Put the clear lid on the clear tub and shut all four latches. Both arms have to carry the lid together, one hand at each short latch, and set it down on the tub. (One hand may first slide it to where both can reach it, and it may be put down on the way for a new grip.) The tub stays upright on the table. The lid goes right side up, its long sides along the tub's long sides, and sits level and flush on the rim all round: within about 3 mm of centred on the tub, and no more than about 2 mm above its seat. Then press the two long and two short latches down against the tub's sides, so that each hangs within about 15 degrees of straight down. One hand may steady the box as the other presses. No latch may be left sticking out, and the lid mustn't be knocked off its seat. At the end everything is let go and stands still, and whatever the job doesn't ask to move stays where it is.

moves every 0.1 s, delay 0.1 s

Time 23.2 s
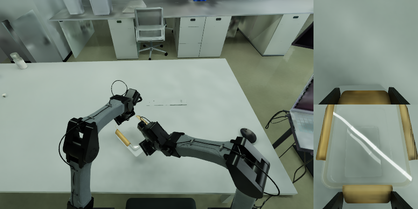C546 R482676355455574550572497569064 L443677396463583541572499569064

R498517495494497499500 L494511493497497499500
R498516495495497499500 L494511494497497499500
R498516495495497499500 L495511495497497499500
R498514496495497499500 L496509496497498499500
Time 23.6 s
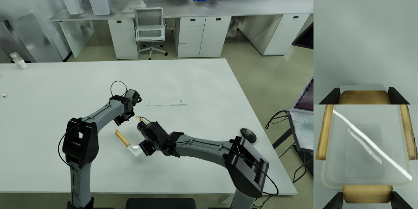C546 R481677354455575548571498570064 L442678395462584539571499570064

R499510496496498500500 L497506497
R499505496497499500500 L497505498
R499502497 L498504499
R500502498 L499503500
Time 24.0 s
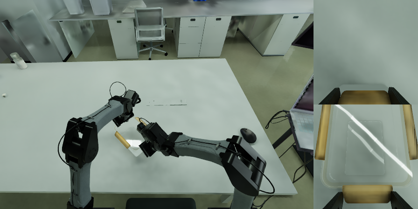C546 R481679354455576547570498571064 L441679394463585538570499571065

R500501498 L499502501
R500501498 L500502501
L500502501
hold
hold
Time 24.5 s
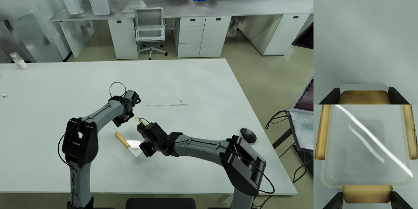C546 R481680354455577546570499571064 L441679393463585537570500571065

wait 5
R498502500 L498504501499500499500
R497503500498500499500 L497507501
R497503500 L497509501498500498500
R496502501498500499500 L497511501498500498500
R497502501498500498500 L497512501497500497500
R496502501 L497512500497500497500
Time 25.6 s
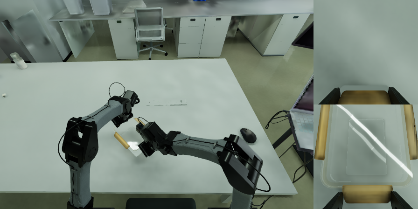C546 R480681354456579544570499571064 L440681394463586535570500572065

R497501501 L498509500498500498500
L500506500
L501505500
L501505501
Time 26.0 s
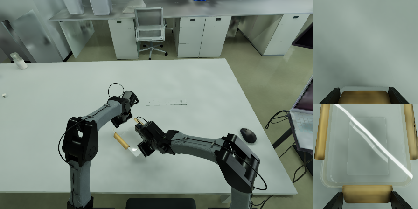C546 R479681354456579543570500572064 L439682393464587534570501572065

L501505500
L501505500
L501504500
L500502500
hold
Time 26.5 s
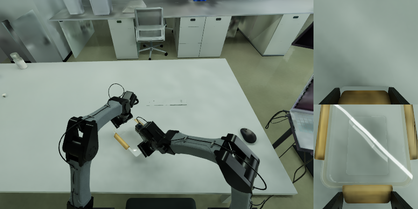C546 R480682354457580542570500572064 L440683393465587533570501572064

R500498501
R500498501
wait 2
R500499501500500499500 L500502501500500499500
R499501502499500499500 L500503502499501499500
R499503502 L499505502
R499506501 L500505502
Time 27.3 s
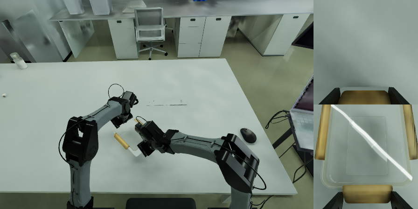C546 R479681354458580543570499571064 L439684394466588533570500571064

R500507500 L501505501
R501508500 L500505501
R501509500 L500506500
R501510500 L500506500
